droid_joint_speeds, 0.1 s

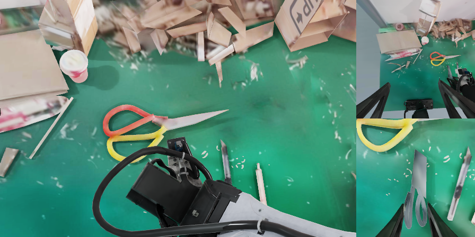R joints 56 89 47 -36 11 46, 191 -7 35, 28 7 -96, 16 -99 -3, 41. L joints 12 76 99 -85 7 10, 270 267 313, 49 -2 -87, -1 -100 1, 92. Camera 53 14 803, 36 -3 -93, -7 -100 0

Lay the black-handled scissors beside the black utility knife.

[0.08, 0.03, -0.07, 0.11, 0.07, 0.06, 0.66, 0.00, 0.00, 0.00, 0.00, 0.00, 0.00, 0.00]
